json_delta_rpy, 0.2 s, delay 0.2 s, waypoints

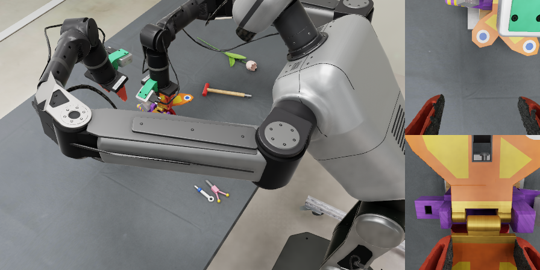R 437 -13 154, -2 3 -100, 100 -8 -2, 43. L 488 129 276, 0 -27 -96, -100 8 -3, 53. Camera -115 694 983, 34 -58 -74, -86 -50 0

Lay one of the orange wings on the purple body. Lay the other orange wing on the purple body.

{"right": {"position": {"x": -0.2, "y": -0.1, "z": -4.5}, "rotation": {"roll": 0.2, "pitch": 0.0, "yaw": -0.1}, "grip": 0.00}, "left": {"position": {"x": 0.6, "y": 0.2, "z": 0.2}, "rotation": {"roll": 0.2, "pitch": 0.0, "yaw": 0.4}}}
